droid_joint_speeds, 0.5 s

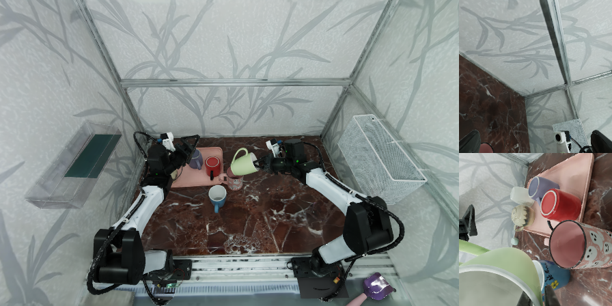R joints 17 88 63 -11 -43 40, 365 -70 220, 35 83 -43, 20 -52 -83, 9. L joints -3 75 50 20 29 -67, 411 191 307, 82 -57 -8, -14 -33 93, 90. Camera -128 51 889, 64 -1 -77, -2 -100 0

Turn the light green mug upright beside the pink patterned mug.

[0.30, 0.14, 0.26, -0.60, 0.88, -1.00, 1.00, 0.23, 0.59, 0.58, -0.48, -0.88, 0.94, 0.06]
